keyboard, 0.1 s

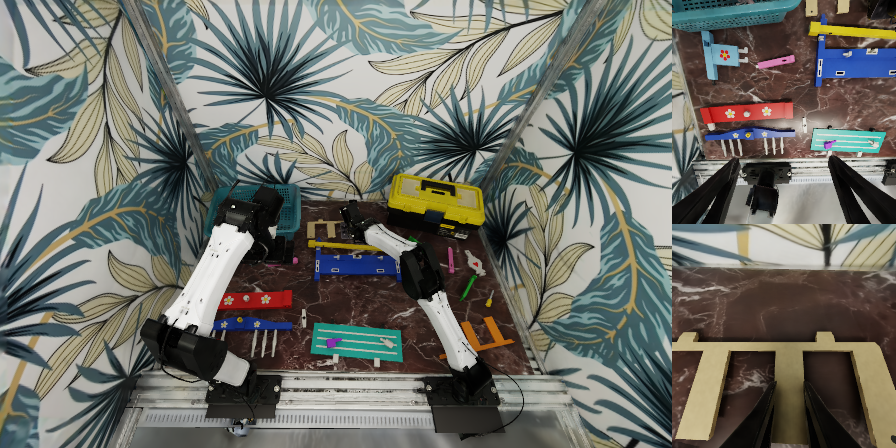R 83 874 685, -4 76 65, 100 0 7, 30. L -165 632 384, 0 98 19, 100 0 -1, 93. Camera 893, 2 78 63, 100 -2 0

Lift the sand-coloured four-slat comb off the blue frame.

R> x30
